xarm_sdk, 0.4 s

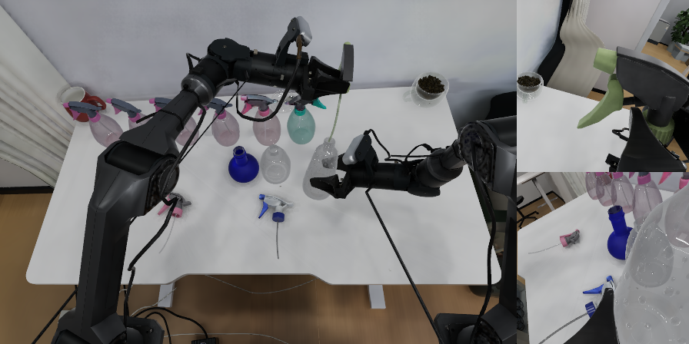R 367 -82 145, 31 86 -40, 83 -45 -33, 67. L 442 -108 367, -7 -96 -25, -94 -2 35, 27. Camera 2 -1 850, 47 9 -88, 0 -100 -10
right.set_servo_cartesian([367.0, -82.2, 145.4, -140.8, -58.6, 26.7])
right.set_gripper_position(573)
left.set_servo_cartesian([441.7, -108.2, 366.7, 125.8, -64.3, -37.3])
left.set_gripper_position(233)

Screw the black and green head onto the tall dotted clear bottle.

right.set_servo_cartesian([367.0, -82.2, 145.4, -140.7, -58.6, 26.5])
right.set_gripper_position(224)
left.set_servo_cartesian([444.4, -103.9, 348.8, 126.6, -64.6, -37.2])
left.set_gripper_position(0)
